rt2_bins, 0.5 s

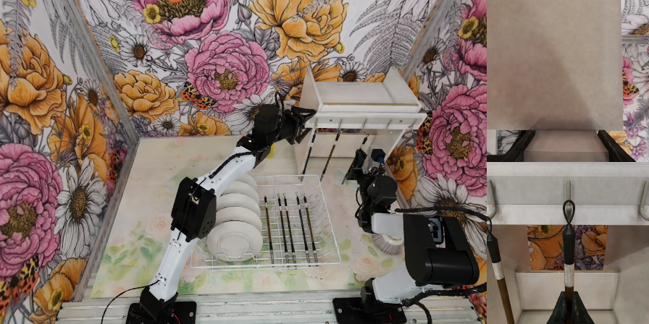R 427 -338 238, 99 -4 14, -5 -100 0, 6. L 493 -166 333, 44 -90 -2, 1 -1 100, 59. Camera -137 63 868, 65 -1 -76, -2 -100 -1

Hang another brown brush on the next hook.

0 131 129 129 128 128 128 255 128 128 128 128 128 128 126
